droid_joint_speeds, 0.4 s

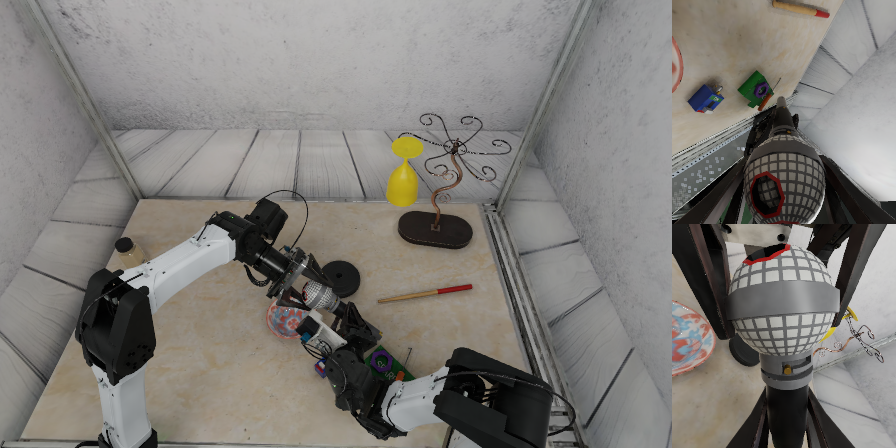R joints 64 88 20 57 61 -43, 269 -92 158, 100 4 -9, 10 -60 79, 31. L joints -31 113 95 -57 59 -53, 285 -31 201, -32 -80 -50, 38 -59 71, 64. Camera -131 -80 895, 66 2 -75, 2 -100 -1

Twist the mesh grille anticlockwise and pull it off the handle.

[0.00, 0.00, 0.00, 0.01, -0.01, -0.03, 0.83, 0.10, 0.04, 0.17, -0.30, 0.01, 0.20, 0.44]
